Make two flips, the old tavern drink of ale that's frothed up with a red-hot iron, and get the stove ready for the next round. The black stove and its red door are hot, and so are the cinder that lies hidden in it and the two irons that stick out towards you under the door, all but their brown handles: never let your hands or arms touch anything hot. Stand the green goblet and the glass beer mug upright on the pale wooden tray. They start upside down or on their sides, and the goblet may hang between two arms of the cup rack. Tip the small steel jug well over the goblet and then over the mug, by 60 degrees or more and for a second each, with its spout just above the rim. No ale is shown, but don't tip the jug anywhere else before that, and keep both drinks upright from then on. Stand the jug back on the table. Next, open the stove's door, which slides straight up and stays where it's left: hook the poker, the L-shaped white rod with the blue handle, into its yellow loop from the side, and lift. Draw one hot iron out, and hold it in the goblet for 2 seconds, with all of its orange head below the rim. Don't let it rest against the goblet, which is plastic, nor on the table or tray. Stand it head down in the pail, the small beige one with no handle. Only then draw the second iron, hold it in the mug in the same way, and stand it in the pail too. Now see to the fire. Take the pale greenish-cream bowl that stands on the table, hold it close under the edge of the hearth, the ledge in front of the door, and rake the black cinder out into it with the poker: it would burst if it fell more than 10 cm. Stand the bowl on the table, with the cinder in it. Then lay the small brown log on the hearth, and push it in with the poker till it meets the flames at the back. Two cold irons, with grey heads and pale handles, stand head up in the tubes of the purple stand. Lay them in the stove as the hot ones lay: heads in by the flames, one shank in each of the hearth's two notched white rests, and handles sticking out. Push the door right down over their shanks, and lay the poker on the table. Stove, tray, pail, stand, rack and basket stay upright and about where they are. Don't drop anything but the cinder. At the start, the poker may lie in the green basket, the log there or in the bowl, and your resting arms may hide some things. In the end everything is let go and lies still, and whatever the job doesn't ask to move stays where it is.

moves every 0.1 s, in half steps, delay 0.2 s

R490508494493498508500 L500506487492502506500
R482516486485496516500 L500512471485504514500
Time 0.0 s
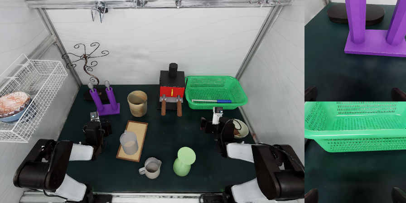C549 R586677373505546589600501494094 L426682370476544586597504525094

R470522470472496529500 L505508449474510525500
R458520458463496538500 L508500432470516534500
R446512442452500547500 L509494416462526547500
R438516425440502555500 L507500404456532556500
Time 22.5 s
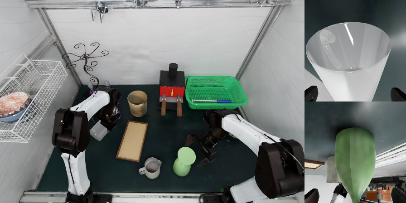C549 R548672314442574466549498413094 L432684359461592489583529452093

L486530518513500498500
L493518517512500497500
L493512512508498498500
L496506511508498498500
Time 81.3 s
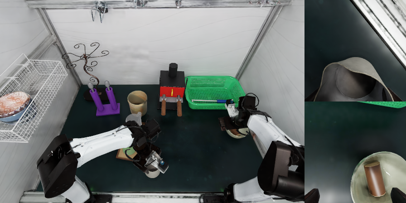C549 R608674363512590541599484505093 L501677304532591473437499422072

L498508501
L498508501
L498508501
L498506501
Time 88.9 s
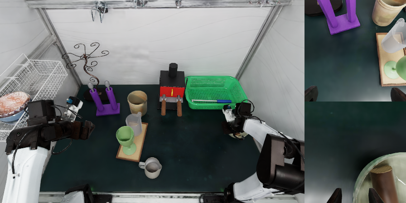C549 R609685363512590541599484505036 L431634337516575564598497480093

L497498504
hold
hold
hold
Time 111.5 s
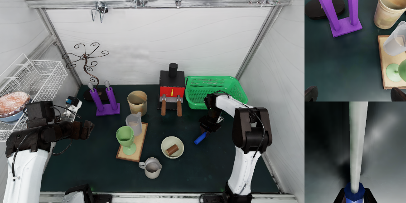C549 R577694353489596474565487425024 L431633337514574566598498481094

R499504483493498499490
R499504483493498499490
R499504483493498499490
R499504483493498499519
R499504483493498499519
R499504483493498499516
R498500487496498500500
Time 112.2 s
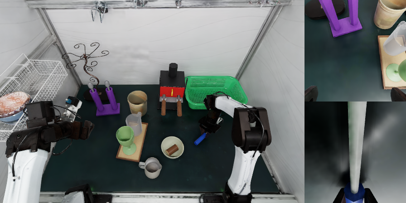C549 R577695352489596473565487425041 L431633337514574566598498481094

R498498490
R498498490
R498498490
R498498490
R499498489
R498498490
R498498490
R498498490
R499498489
R498498490
R496482486493500499500
R494468483491500500500
R496444486493500494500
R499426503498502492500
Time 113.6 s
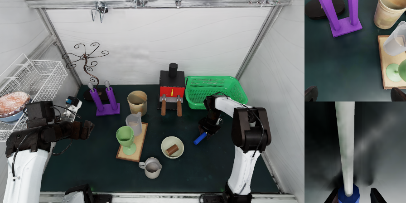C549 R577695350489595471566485426041 L431633337514574566598498481094

R502424519516506482513
R505430524529510473513
R504438518548512457506
R501442517564514448500
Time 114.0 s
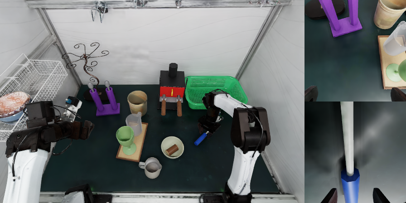C549 R576688351494596472566483427053 L431633337514574566598498481094

R500450518581516442500
R499452527595516439500
R501458530602516440500
R500456538608516442500
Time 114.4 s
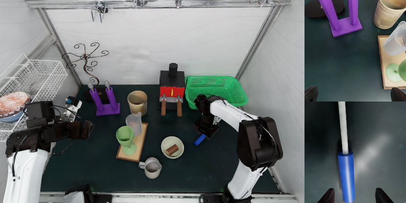C549 R573684346520598499563487424053 L431633337514574566598498481094

R500468542598514445500
R498476543588514447500
R496486546569508454500
R494498543552502460500
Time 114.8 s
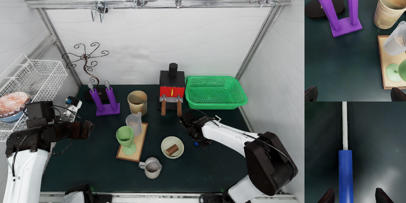C549 R571685344546582535564497423053 L431633337514574566598498481094

R505498538536502474500
R511494532527506487500
R509482529524508495500
R506480526521506499500
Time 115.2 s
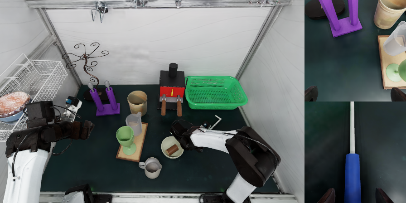C549 R570689346557568545565496424053 L431633337514574566598498481094

R505480520517506499500
R506480517515506499500
R506480517515506499500
R506480517515506499500
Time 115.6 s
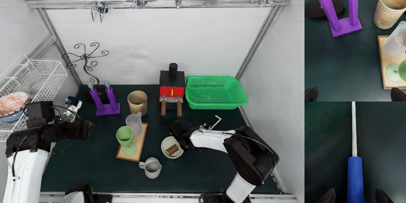C549 R570689347557567547565497424053 L431633337514574566598498481094

R505482515513504500500
R503486512509504500500
R502490508505502502500
R500492504
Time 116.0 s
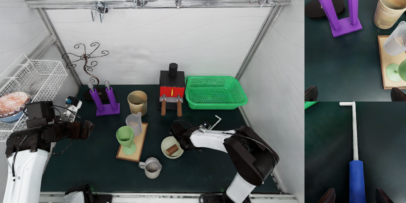C549 R571688348559564549564500423053 L431633337514574566598498481094

R497494504
R497494504
R497494504
R497496504
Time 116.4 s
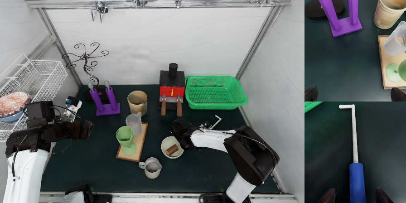C549 R571688349559564550564501423053 L431633337514574566598498481094

R496498502
hold
hold
hold
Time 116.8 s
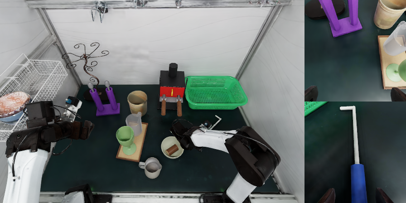C549 R571687349559564550563502423053 L431633337514574566598498481094

R505508506498494501500
R510514513499488503500
R527530520498490501500
R537546522496494500500
R529546524496494500500
R518544520496494500500
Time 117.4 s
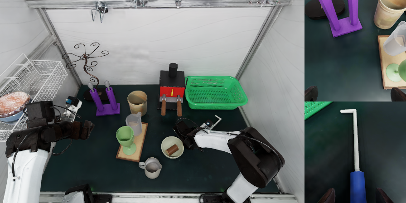C549 R575688352558563552564504423053 L431633337514574566598498481094

R510538511493494499500
R507534506493496499500
R506530499493498499500
R504528494491498500500
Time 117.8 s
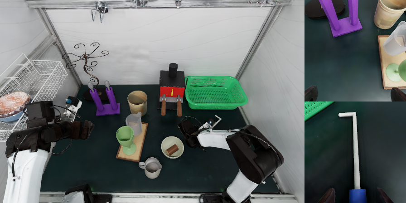C549 R578691356558562553564505424053 L431633337514574566598498481094

R502526490491496500500
R502526490491496500500
R502526490491496500500
R501526488491498500500
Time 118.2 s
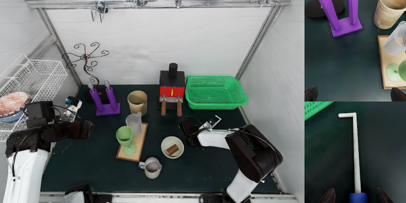C549 R579691356558562553564504424053 L431633337514574566598498481094

R500522491493498499500
R501516493
R500508496
hold
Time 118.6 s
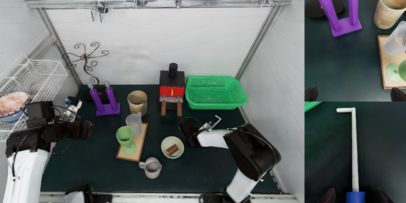C549 R579694355558563551565502424053 L431633337514574566598498481094

hold
hold
R500500500500500500460
R500500500500500500460
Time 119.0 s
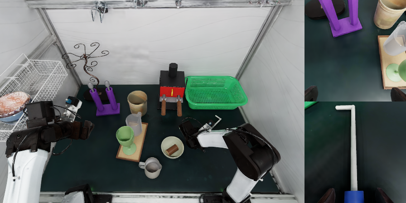C549 R579694355558564551565502424053 L431633337514574566598498481094

R500500500500500500466
R500500500500500500479
R500500500500500500479
R500500500500500500479
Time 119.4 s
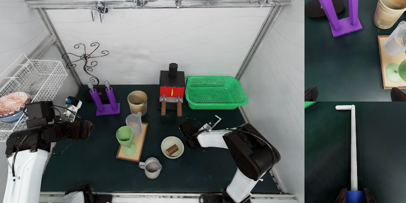C549 R579694355558564551565502424022 L431633337514574566598498481094

R503488492497500499490
R507476481495502498490
R509452478
R509430473
R505418469501504506490
R500418462502508510490
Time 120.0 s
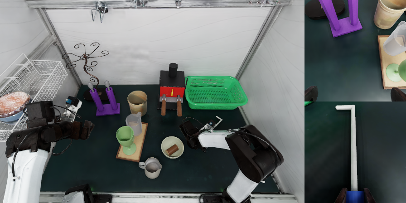C549 R581691352558565549565498424022 L431633337514574566598498481094

R478412449501504515490
R459404437500502518490
R439386442503486512490
R432374450508472503490
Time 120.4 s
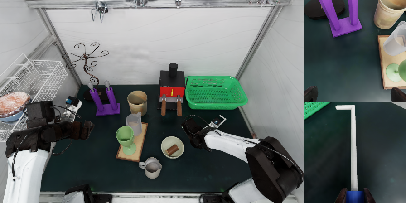C549 R578678346554568549566503424022 L431633337514574566598498481094

R423374459511458495490
R419374470516450492490
R413374484521444488490
R410372496526440485490
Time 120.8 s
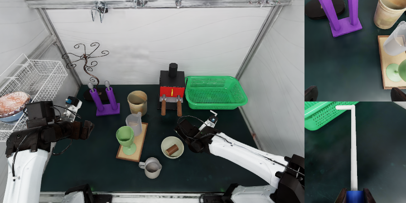C549 R562661340539568563580509441022 L431633337514574566598498481094

R405386505524438484490
R401402511520436486490
R418428523516444488490
R432448530513452490490
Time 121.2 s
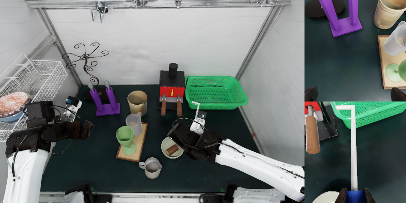C549 R548648339519561577596506471022 L431633337514574566598498481094

R453468536510468498490
R467482538510480502490
R481496540509490505490
R487508537507494506490
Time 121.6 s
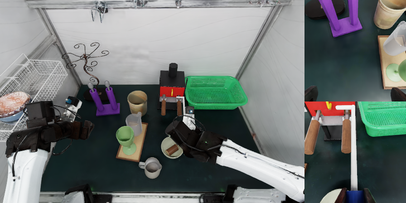C549 R540645344508559581600500490022 L431633337514574566598498481094

R491506533508498507490
R496498529508500507490
R494488520509500509490
R492484515509500509490
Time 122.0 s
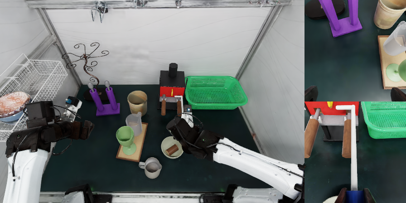C549 R541649348508559580600498491022 L431633337514574566598498481094

R491482509507500510490
R493482508506500508490
R493482508506500508490
R493482508506500508490
